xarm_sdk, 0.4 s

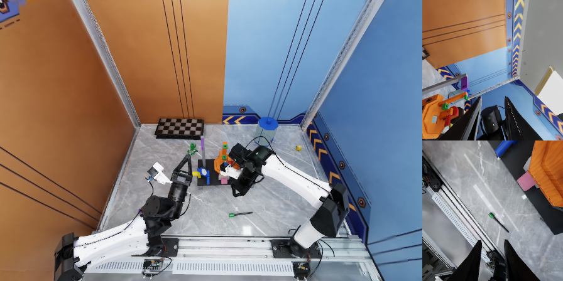R 188 -54 171, -13 24 -96, 77 -58 -25, 36. L 218 144 371, 91 -23 34, -38 -16 91, 38. Camera -131 52 897, 64 1 -77, 1 -100 -1
right.set_servo_cartesian([188.5, -54.0, 171.5, -165.4, -6.3, 51.4])
right.set_gripper_position(327)
left.set_servo_cartesian([218.0, 143.7, 370.6, 69.7, -13.5, 80.5])
left.set_gripper_position(345)

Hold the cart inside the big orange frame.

right.set_servo_cartesian([163.2, -31.8, 118.6, -179.3, 5.2, 83.5])
right.set_gripper_position(331)
left.set_servo_cartesian([291.5, 161.7, 373.6, 55.2, -36.1, 97.7])
left.set_gripper_position(344)
